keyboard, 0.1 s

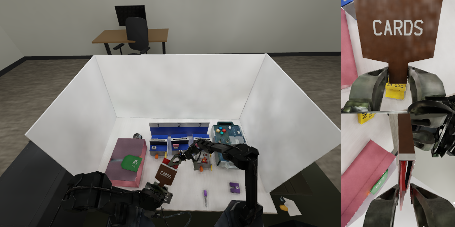R -28 816 375, -85 32 -42, -3 -82 -57, 14. L -83 885 273, 4 82 57, 91 21 -37, 30. Camera 1010, -2 72 69, 100 3 0

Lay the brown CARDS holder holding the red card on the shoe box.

R> a1 z2 L> x14
